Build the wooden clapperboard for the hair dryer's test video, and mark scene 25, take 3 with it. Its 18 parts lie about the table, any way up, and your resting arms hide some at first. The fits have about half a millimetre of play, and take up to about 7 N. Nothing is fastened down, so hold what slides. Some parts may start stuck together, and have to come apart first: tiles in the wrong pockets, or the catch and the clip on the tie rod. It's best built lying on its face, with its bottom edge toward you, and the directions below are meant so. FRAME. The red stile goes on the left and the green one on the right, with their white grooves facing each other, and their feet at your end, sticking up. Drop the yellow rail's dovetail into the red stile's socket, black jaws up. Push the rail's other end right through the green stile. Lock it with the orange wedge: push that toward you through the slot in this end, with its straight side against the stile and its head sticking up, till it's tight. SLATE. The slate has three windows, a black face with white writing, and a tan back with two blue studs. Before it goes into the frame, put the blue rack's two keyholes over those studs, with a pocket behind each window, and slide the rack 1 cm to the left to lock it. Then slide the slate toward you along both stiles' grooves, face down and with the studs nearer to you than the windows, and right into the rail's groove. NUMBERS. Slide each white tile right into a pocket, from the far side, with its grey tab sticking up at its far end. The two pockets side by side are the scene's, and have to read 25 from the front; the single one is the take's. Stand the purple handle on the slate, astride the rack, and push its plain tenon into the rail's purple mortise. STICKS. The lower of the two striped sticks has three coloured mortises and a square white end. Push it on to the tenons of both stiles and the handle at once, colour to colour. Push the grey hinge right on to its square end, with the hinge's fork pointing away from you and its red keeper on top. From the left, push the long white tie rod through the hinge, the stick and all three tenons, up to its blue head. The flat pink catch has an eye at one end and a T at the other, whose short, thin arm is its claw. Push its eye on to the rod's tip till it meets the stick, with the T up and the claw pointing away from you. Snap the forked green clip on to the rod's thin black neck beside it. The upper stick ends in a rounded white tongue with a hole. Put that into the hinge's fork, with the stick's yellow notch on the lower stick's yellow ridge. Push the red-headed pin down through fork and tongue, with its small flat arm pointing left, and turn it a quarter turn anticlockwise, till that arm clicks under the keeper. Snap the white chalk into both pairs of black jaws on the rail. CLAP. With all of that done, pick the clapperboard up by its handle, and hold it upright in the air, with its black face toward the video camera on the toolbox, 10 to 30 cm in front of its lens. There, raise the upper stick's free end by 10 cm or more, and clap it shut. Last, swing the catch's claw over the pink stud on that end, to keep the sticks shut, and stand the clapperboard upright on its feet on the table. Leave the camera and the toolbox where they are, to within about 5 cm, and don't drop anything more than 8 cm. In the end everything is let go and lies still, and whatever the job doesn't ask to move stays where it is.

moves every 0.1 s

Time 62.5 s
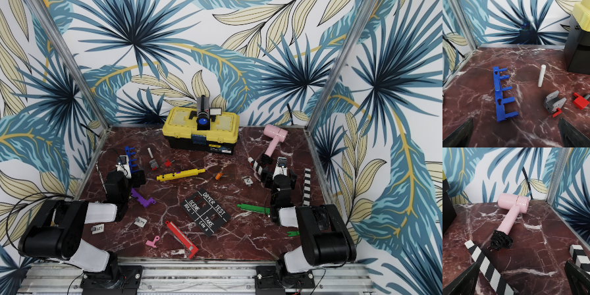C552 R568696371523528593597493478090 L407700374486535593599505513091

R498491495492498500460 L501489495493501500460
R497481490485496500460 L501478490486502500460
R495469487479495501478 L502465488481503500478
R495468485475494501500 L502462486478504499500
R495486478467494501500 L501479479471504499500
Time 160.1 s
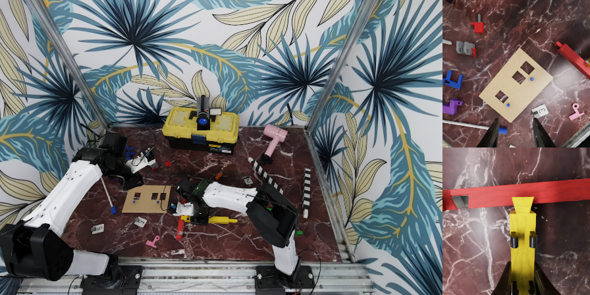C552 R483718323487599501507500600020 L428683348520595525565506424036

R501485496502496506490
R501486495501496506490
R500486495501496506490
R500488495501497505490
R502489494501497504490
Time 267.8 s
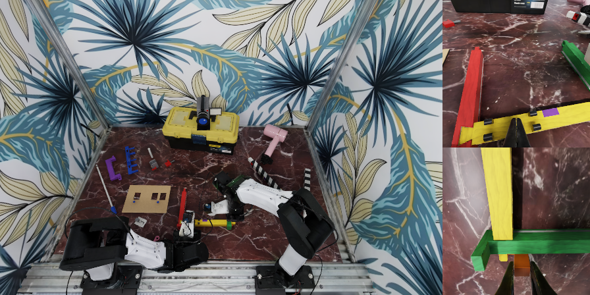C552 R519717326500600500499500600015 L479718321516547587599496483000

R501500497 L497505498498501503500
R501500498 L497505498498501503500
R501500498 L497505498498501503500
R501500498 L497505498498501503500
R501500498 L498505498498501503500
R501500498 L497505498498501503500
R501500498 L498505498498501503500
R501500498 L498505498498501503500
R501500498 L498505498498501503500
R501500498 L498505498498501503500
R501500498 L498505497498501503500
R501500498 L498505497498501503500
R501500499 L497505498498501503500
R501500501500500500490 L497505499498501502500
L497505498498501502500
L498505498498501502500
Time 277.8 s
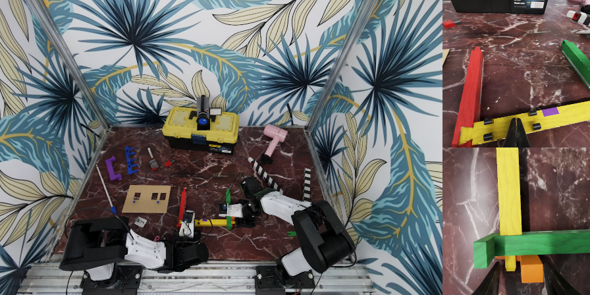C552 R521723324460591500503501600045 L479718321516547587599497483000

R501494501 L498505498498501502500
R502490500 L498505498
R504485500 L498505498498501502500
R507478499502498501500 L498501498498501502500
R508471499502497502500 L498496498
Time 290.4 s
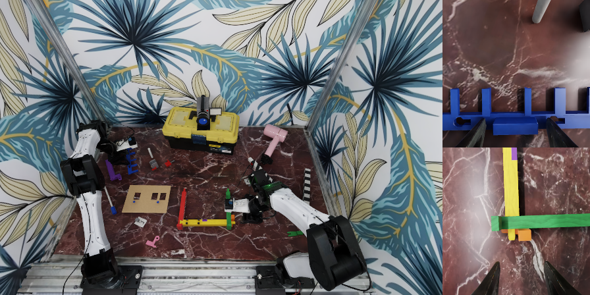C552 R526712324459591501502500600045 L390723401538592513535499406064

L500497501501500501468
L500497501501500501467
L500497499500500500482
L500497499500500500489
L500497499500500500489
L500497499500500500489
L500497499
L500498499
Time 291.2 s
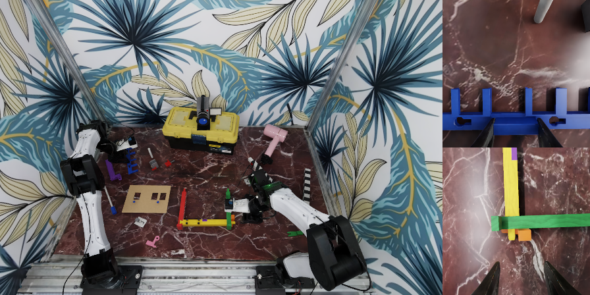C552 R526712324459591501502500600045 L390724402538592514535500406044

L500498499
L500498499
L500498499
L500498500
L500498500
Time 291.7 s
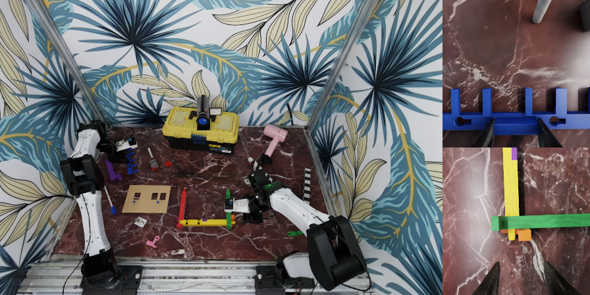C552 R526712324459591501502500600045 L390723401538592514535499406044

L500498501
L500498500
L500498500
L500498500
L500498501
hold
L501485499500499501490
L502471498
L512470489499492502490
L521472483499486504490
L520481484499487504490
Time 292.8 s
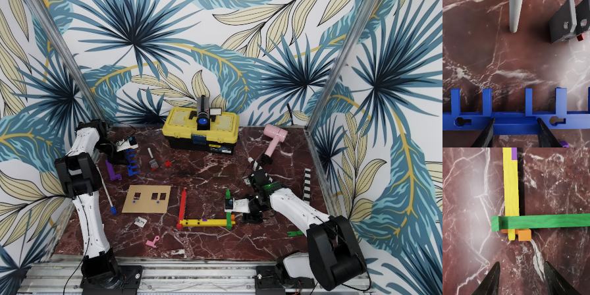C552 R526712324459591501502500600045 L395716393536593509541493409044

L520489492502485506490
L518501493502481506490
L514508490500482505490
L513503491502480505490
L515498493504478506490
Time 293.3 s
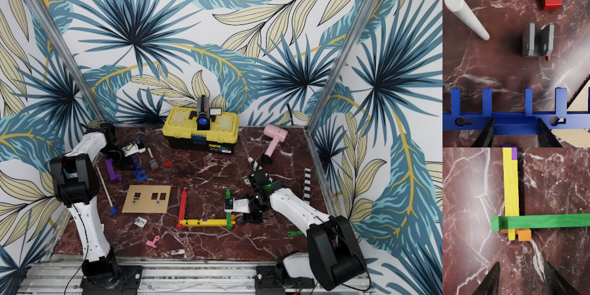C552 R526712324459591501502500600045 L404715383528596510557492418044

L513498494504482505490
L515497492504480505490
L515499491505478505490
L511502490504481504490
L512499490505479504490
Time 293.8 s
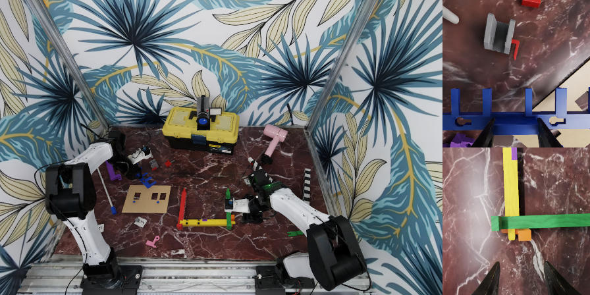C552 R526712324459591501502500600045 L413714372520597513573494432044

L513499489507477504490
L509500492506480503490
L511499489507479502490
L512498490509476502490
L508501491507481502490
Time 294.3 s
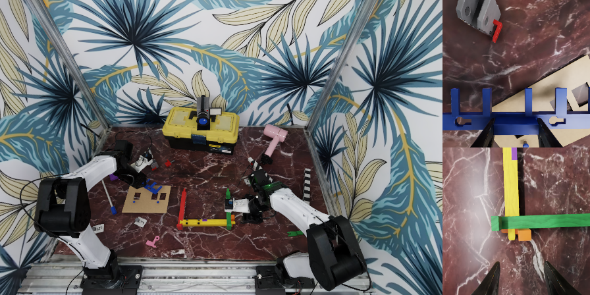C552 R526712324459591501502500600045 L419714361512598519587499450044

L509498490508479501490
L510498490510476500490
L512500479510473499490
L513497479511473498490
L507497493511478498490
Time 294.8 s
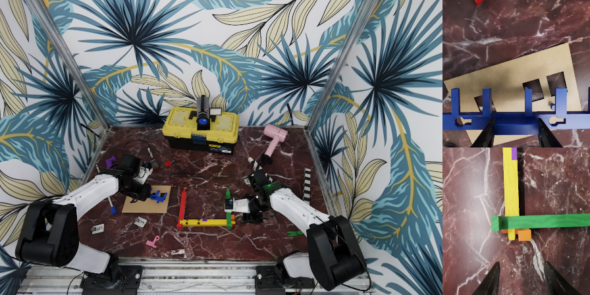C552 R526712324459591501502500600045 L425713348507596526596501472044

L504498498511479498490
L503500499510481498490
L503501496509482498490
L504499498509485498490
L501503505508488499490
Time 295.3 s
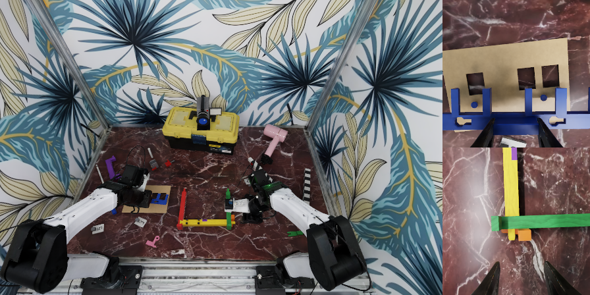C552 R526712324459591501502500600045 L427713342504594533599500490044

L500506509507491499490
L499509511506493500490
L500509511506495500490
L500509511506496500490
L500510511505497500490
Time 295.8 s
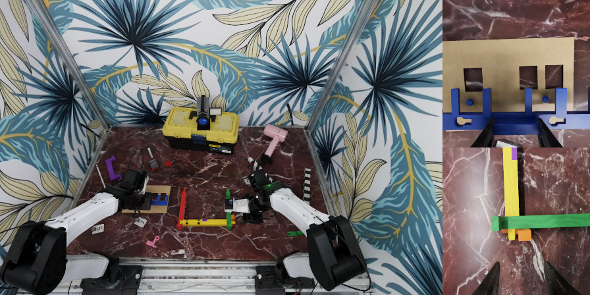C552 R526712324459591501502500600045 L427716341502593535600499496044

L500507511505497500490
L500505512505498501490
L500504511504498501490
L500504511503499501490
L499504510503499501490
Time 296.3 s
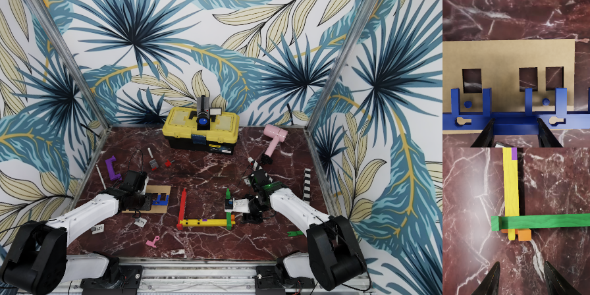C552 R526712324459591501502500600045 L427717341503593537600499497044

L499504510503499501490
L499503509503499501490
L499501506
L499501504
hold
